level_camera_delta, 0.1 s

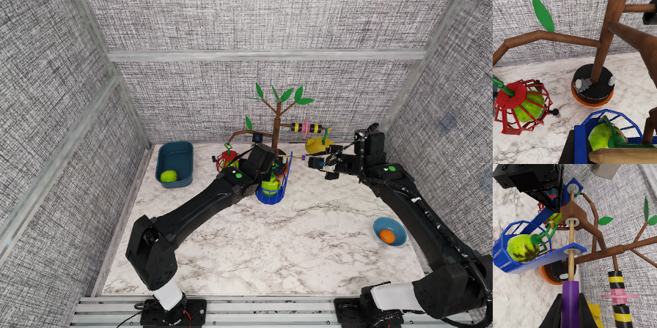R 197 571 498, -70 44 56, 9 -73 68, 16. L 30 620 525, 12 55 83, 99 0 -14, 4. Camera 887, -1 77 64, 100 1 0

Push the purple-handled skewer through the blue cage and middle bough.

R496499500500500500484 L500500500500500500496
